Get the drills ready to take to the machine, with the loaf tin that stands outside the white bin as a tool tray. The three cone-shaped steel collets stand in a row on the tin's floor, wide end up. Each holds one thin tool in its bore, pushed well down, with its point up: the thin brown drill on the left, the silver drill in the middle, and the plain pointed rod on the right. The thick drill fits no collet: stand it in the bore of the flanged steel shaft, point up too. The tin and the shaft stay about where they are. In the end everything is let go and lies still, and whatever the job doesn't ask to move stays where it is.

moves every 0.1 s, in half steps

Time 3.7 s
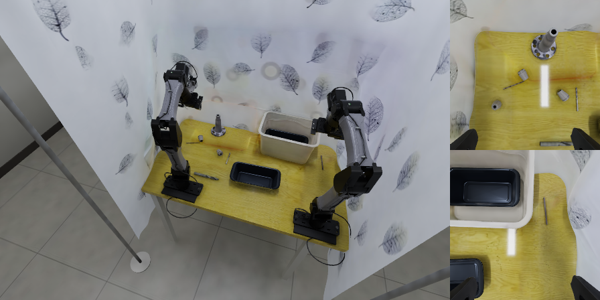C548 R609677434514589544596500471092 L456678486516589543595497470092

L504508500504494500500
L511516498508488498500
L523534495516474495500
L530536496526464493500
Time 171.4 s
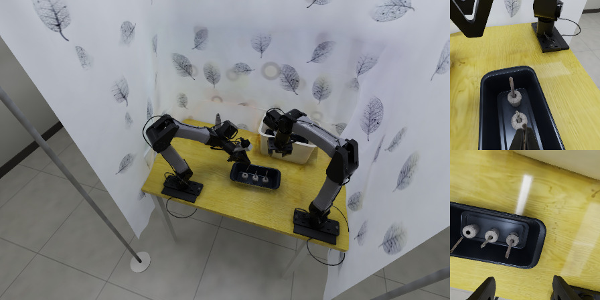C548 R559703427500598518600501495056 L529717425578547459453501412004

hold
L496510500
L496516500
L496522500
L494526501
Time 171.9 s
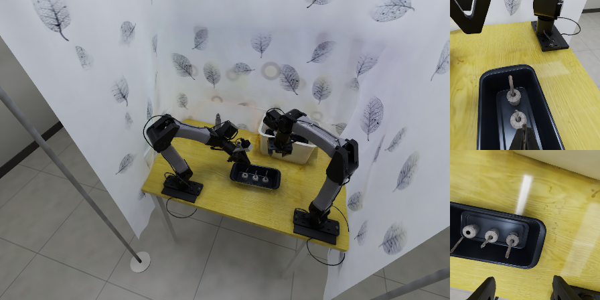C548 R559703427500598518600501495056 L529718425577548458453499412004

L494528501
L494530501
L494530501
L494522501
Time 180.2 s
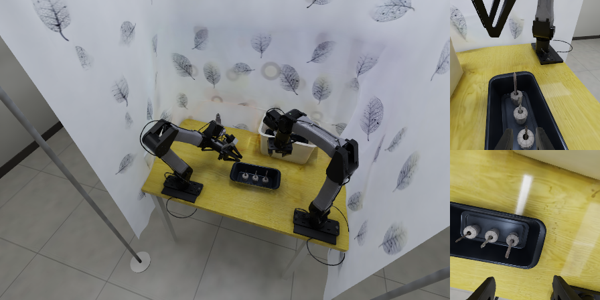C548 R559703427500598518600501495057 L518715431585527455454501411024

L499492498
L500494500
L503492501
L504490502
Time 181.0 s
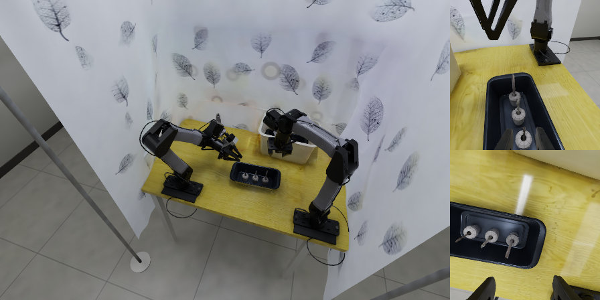C548 R559703427500598518600501495057 L518714430585527454453499412024

hold
hold
hold
hold
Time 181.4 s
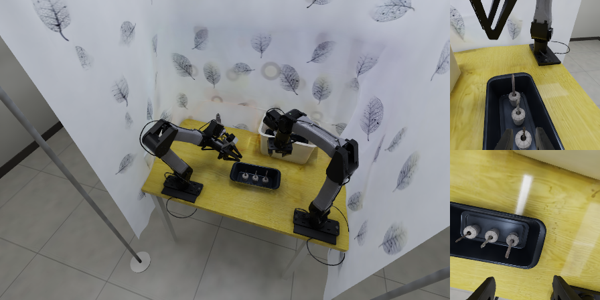C548 R559703427500598518600501495057 L518714430585527454453499412024

hold
hold
hold
hold
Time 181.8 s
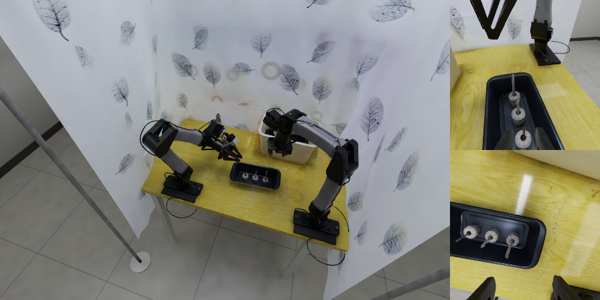C548 R559703427500598518600501495057 L518714430585527454453499412024

hold
hold
hold
hold
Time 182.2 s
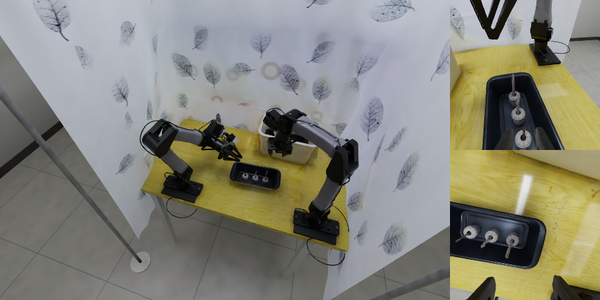C548 R559703427500598518600501495057 L518714430585527454453499412024

done
